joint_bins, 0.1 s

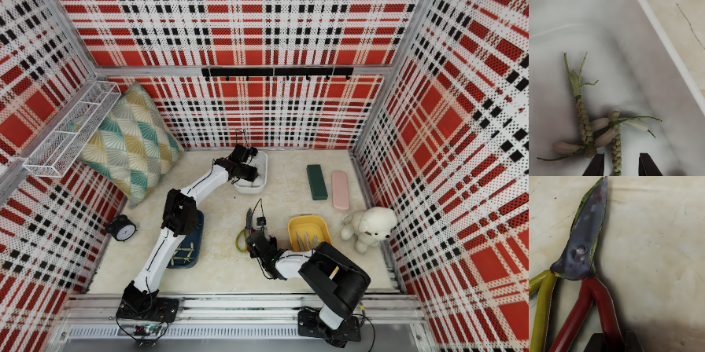R joints 52 97 33 17 22 29, 276 -49 14, 67 27 -69, 28 -96 -10, 13. L joints -26 152 139 -39 7 -6, 578 2 47, 48 -37 -79, -42 -89 16, 21. Camera -72 -103 892, 61 5 -79, 8 -100 0

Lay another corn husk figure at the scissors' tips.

128 128 128 128 128 128 0 130 108 104 136 134 143 62
